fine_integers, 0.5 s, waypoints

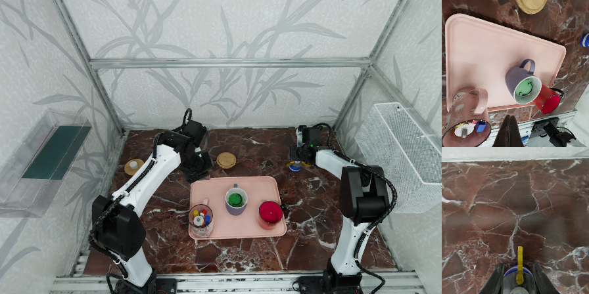R 522 -295 78, 64 -3 -77, -3 -100 1, 29. L 322 99 201, 12 -37 -92, 26 -88 39, 0. Camera -116 57 889, 64 -1 -77, -1 -100 0
52207,-29479,7779,29336,-439,10595,2912,32185,9943,20067,27122,3954,959,0

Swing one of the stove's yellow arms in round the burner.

53680,-29513,6442,29332,-541,10631,3000,32185,9943,20067,27099,4001,945,0
